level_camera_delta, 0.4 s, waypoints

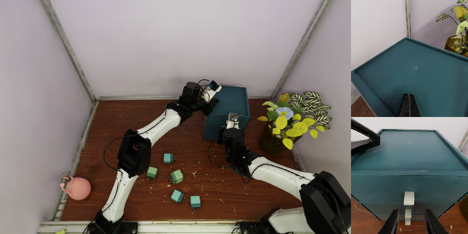R 240 705 509, 15 33 93, 99 -2 -15, 34. L 189 650 624, 82 32 48, 50 3 -87, 0. Camera 893, 0 78 63, 100 0 0

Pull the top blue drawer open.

R495493521504497502499 L496530498493499506500
